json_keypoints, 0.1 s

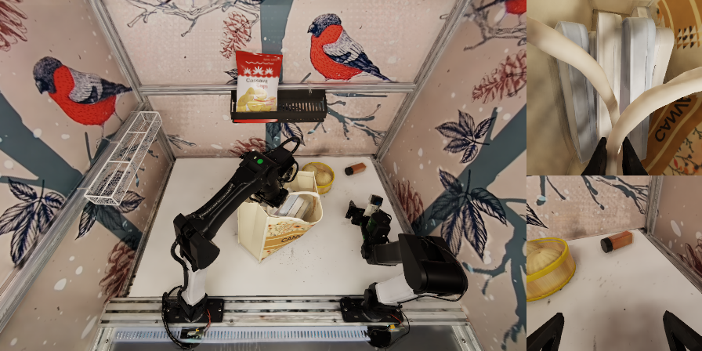R 363 -353 98, 95 -18 -26, -21 -98 -8, 92. L 292 26 240, 17 -17 -97, -61 -79 3, 14. Camera -124 58 887, 64 1 -77, 0 -100 -1
{"right": {"points": [249.8, -331.8, 129.4, 375.1, -298.6, 101.9, 351.9, -408.2, 93.3]}, "left": {"points": [271.7, 46.3, 356.6, 281.8, 12.9, 240.5, 302.5, 40.0, 239.5]}}

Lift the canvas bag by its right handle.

{"right": {"points": [249.8, -331.8, 129.4, 375.1, -298.6, 102.0, 351.9, -408.2, 93.4]}, "left": {"points": [259.0, 58.1, 398.6, 287.7, 20.0, 287.4, 304.9, 44.8, 287.5]}}
